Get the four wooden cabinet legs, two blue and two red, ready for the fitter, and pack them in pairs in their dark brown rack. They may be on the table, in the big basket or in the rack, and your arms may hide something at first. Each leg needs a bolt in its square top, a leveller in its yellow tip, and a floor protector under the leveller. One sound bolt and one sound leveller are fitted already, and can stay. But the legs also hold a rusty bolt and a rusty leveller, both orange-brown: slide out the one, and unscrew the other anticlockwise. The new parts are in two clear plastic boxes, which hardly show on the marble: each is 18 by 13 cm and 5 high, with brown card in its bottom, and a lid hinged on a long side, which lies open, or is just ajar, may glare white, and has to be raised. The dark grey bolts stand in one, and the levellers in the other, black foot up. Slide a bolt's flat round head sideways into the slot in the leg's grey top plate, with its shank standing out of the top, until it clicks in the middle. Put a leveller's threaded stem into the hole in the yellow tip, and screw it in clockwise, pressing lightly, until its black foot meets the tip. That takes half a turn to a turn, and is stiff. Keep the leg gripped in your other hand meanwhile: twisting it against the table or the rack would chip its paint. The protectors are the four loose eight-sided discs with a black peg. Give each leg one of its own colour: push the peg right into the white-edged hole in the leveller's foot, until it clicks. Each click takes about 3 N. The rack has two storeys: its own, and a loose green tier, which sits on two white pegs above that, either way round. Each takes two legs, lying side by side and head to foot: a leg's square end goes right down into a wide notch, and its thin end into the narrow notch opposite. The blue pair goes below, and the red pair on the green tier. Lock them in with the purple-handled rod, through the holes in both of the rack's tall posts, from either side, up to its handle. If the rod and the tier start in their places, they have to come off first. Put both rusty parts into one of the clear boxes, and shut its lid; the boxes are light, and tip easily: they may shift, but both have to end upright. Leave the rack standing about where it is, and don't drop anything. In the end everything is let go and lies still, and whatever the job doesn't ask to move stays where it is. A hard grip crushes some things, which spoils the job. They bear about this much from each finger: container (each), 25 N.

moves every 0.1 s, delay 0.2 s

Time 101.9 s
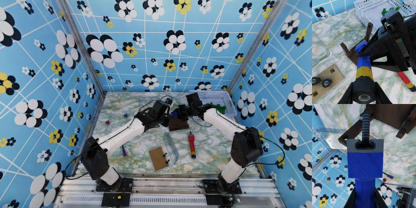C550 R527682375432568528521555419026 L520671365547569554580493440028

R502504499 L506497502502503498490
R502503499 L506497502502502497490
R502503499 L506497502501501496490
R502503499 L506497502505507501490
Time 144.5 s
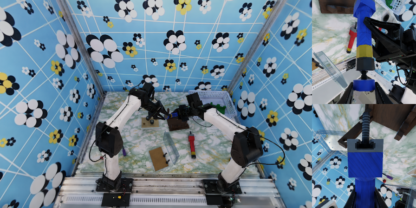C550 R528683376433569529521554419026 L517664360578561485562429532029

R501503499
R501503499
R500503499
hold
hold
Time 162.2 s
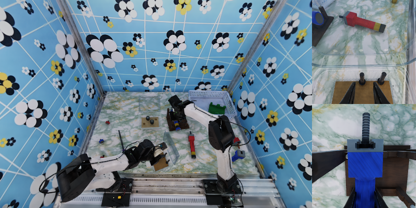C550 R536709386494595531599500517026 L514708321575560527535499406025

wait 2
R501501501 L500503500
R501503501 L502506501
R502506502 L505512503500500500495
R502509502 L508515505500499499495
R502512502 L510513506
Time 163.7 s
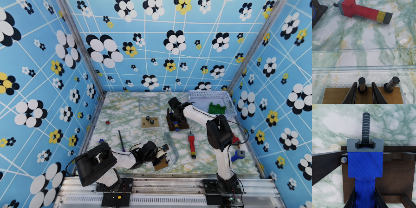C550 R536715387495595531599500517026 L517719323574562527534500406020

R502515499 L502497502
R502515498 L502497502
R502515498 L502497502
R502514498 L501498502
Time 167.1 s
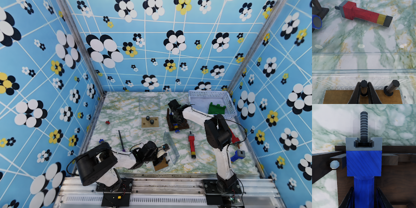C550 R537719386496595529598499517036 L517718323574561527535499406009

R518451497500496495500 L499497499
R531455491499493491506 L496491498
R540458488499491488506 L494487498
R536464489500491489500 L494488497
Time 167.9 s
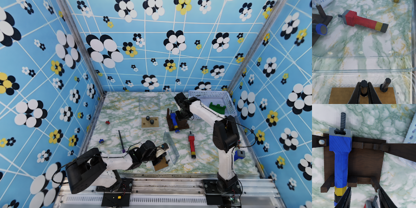C550 R551703384506597525594487530046 L516710322575559528535500407009

R541476474495486485500 L481483498498500503492
R537480474495487486500 L481486499498499503492
R536480473494487487507 L478486506498497501492
R535482472494486487507 L474489514497494500492
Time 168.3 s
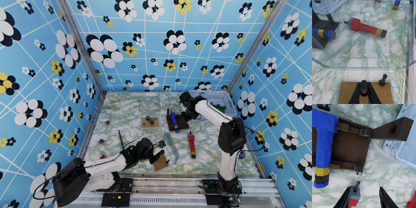C550 R562698378514596522588477542046 L511701323576557531538500407009

R534483472494487488500 L472489519497493499492
R534483471493487488505 L473490522499493497492
R533483471493487488505 L475493525500494495492
R533485470493487488500 L475496528501494495492
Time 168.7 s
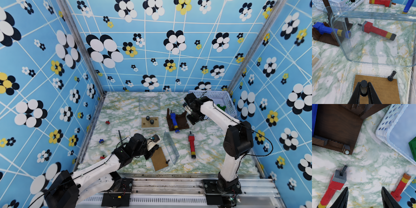C550 R571695372521596518580472554054 L502696330574555539548498412009

R525487475494490491500 L485498519501497496492
R525487474494490491500 L488503519503499495492
R527488473493489490500 L486507523505500493492
R531488467491488489500 L480512531507498492492
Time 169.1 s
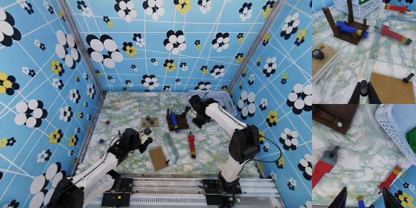C550 R578692366528595515571469563057 L495695339572553546556496417009

R525488474493491491500 L486511520506500494492
R525488473492490492506 L494514515508503494492
R527490469491489491506 L496518515511505493492
R531491464489488490500 L493528516510504493492
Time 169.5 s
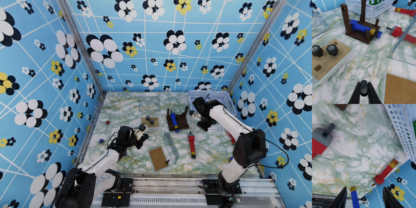C550 R585691359533594512562469572059 L488699348571547552561495421009

R533489460488488489500 L493528512510504494492
R534488459487487489500 L499517508513506494492
R532490460487488490500 L503509506515506495492
R532491458485488490500 L503507503512505496492
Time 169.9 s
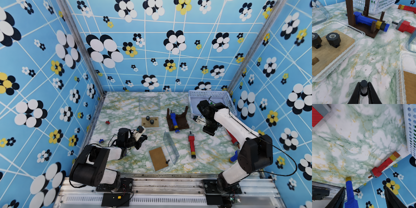C550 R593690350540592506552472581062 L485713352573545551560492421009

R532491457484487490500 L503506500510504497492
R531492458484488491500 L502505499509503498492
R532492457484488491500 L501506497506502498492
R530492458484489492500 L500506495504502499492
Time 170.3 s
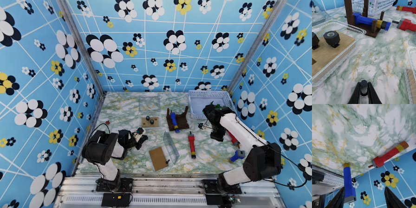C550 R602689339546589499541479589062 L485717353576539553558497419009

R527493460484490493500 L500505495503502499492
R520493468487492494500 L500504494502502499492
R517494472488494495500 L500506493
R514495475489495496500 L499506493
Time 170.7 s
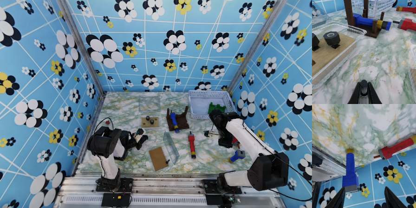C550 R609688330550586493534488593062 L486718354576537554558499418009

R514495475490496496500 L499506492
R512495476491496496500 L499506492
R511495478492496496500 L499506492
R510495480492497497500 L499507491
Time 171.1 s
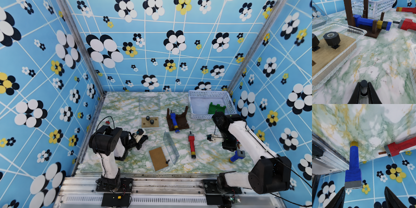C550 R612688326552585489530493595062 L486718354576536554558500418009

R510495480492498497500 L499508491
R509495480492498497500 L499506493
R508495480493498497500 L500502496
R506494483494498497500 L500502497
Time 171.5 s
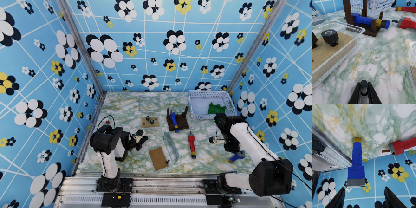C550 R614688324553584487529497596062 L485719353577536553557499418009

R505494485495498497500 L500502498
R504495487495498498500 L500502499
R504495487495499498500 L500502499
R504495488495499498500 L500502499
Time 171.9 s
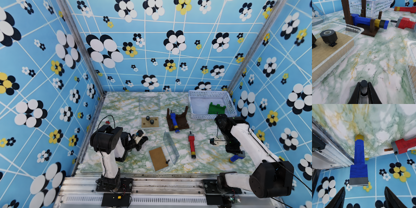C550 R615688323554583486528498596062 L486719352577536553557500418009

R503495488496499498500 L500502499
R503496489496499498500 L500502499
R502497492497500499500 L500502499
R501499496 L500502499
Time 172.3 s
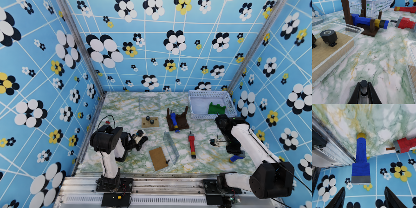C550 R616687320555582485527500596062 L486719352577536553557500418009

L500502499
L500502499
L500502499
L500502499
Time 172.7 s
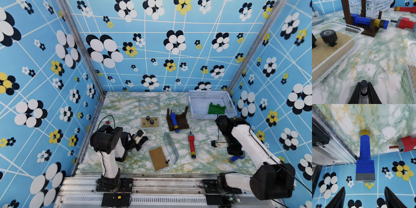C550 R616687319555582483527501596062 L486719352577536553557500418009

L500502499
L500502499
L499502499
L499502499
L499502499
L500502499
L500502499
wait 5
L499502500499500500518
L499502500499500500518
L500501500500500500514
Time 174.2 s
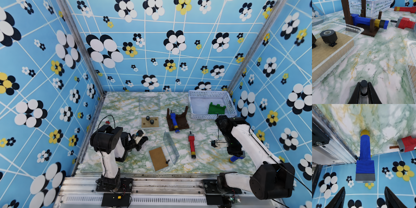C550 R616687319555581483527502596062 L485720352577537552557498418018

L501493505504500500500
L501489507506500499500
L501489507506500499500
L498484505506500499500
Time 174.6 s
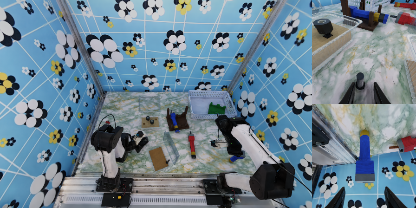C550 R616687319555581483527501596062 L485722350577539551557495418026

L495480502505500500500
L489470497503499500500
L485467490499500501500
R501502500 L487470485491499504500
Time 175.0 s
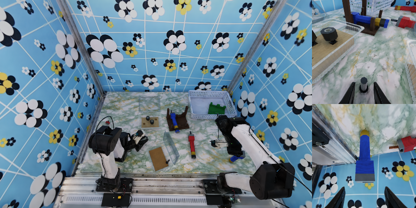C550 R616687319555581483527501596062 L484716353576535555558501419026

R502504499 L491479482482498507500
R506511498500499500500 L497490484473498510500
R508517497500497500500 L498501487467496513500
R510519497500497500500 L499512487464495517500
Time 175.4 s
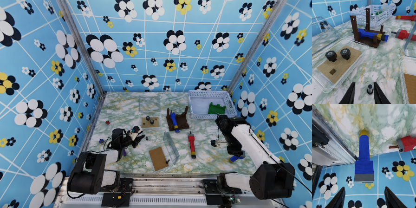C550 R617688319555582483528501596062 L480699352573536558560505420026

R511517499502496500500 L499517485465496519500
R512514501503496499500 L498516486468497521500
R512513501502496499500 L498515489471497522500
R511512502502497499500 L498516490474499524500
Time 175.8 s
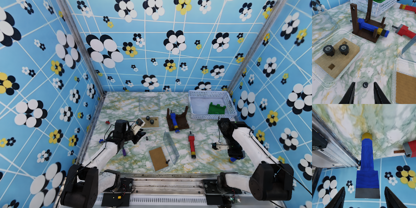C550 R620694317554582482528503596062 L482697353565560546563492422026

R510512502502497499500 L498514491476500524500
R508509502502497499500 L497514492478501525500
R507506502502497498500 L496513492480502526500
R505502502502497498500 L496514492482503526500
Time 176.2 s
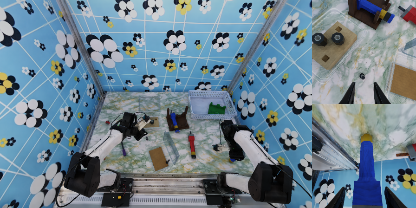C550 R622699317554582482528503596062 L485699353550581530564489424026

R503501501501497498500 L496514491483504527500
R502499500 L495516492484504527500
R502499500 L494516492485505526500
R502499499 L491512491488503520500
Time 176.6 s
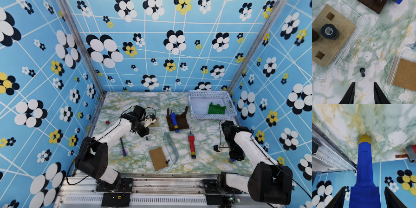C550 R623700318554582484527502596062 L487702354530594515562492422026

R502499499 L490510491490503517500
L490508491492503515500
L494509493493504514500
L495509493493504513500
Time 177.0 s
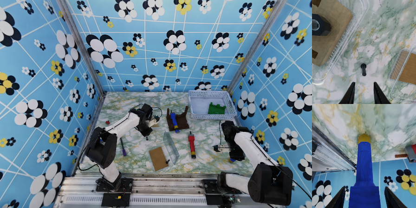C550 R624699317555582485525501597062 L486706354515599506561496421026

R500500500500500500460 L494508493494503512500
R500500500500500500460 L494507494494503511500
R500500500500501500460 L494505494495502509500
R499500500500500500465 L495502494496502507500
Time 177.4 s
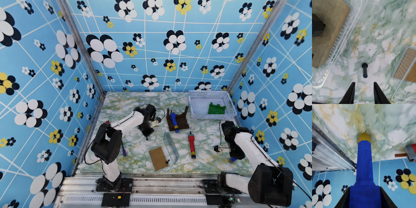C550 R624699317556582485525501597036 L486709354506600502559499419026

R500500500501501500465 L495500494497501505500
R500500500500501500465 L496499494497501504500
L497499495497501503500
L497499495497501503500
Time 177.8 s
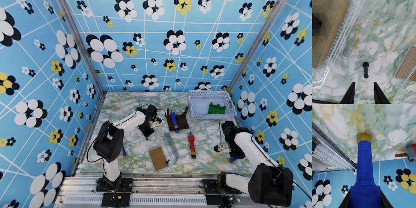C550 R624699317556582485525501597036 L486710354503600501558499419026

L498500495497501503500
L498501496498501502500
L498501497
hold
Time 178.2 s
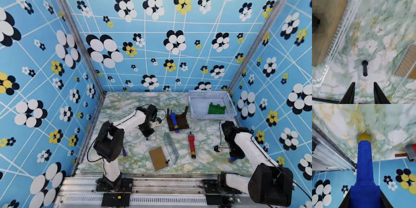C550 R624699317556582485525501597036 L486709353501600499558499418026

hold
hold
hold
R500496500 L500503500
